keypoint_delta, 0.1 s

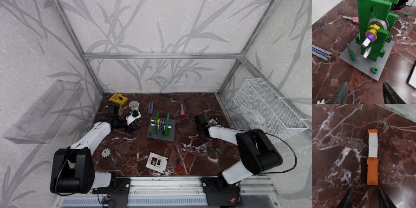R 380 758 387, 53 72 45, 61 4 -79, 40. L -110 646 366, 78 56 30, 36 0 -93, 54. Camera 800, 0 77 64, 100 0 0

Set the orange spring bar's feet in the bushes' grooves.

R501497497518497488509492493 L500500500502500495499500504
